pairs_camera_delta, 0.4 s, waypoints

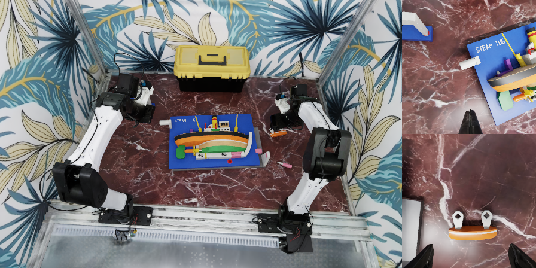R 352 -40 1066, -6 24 97, 97 -20 11, 79. L -196 -69 923, 25 9 96, 94 20 -27, 0. Camera 979, 1 -50 -87

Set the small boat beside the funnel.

R: position x=+2 y=-1 z=+3 rotation rx=-0.4 ry=+0.2 rz=-0.9 grip=+1 | L: position x=-30 y=+7 z=-19 rotation rx=-3.4 ry=-1.8 rz=-14.0
